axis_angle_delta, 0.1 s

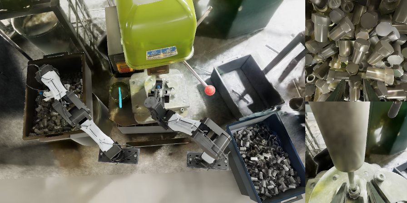R 347 35 162, 97 0 -25, 1 -100 1, 32. L 254 523 82, -25 -1 -97, 96 12 -25, 29. Camera -93 14 1183, 32 5 -95, 6 -100 -3

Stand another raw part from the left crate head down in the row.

right position: 0.0 0.6 -0.7; rotation: -0.07 0.54 0.84 1.7; gripper: 3.2
left position: 0.0 -0.1 -0.2; rotation: -0.21 0.31 -0.93 1.4
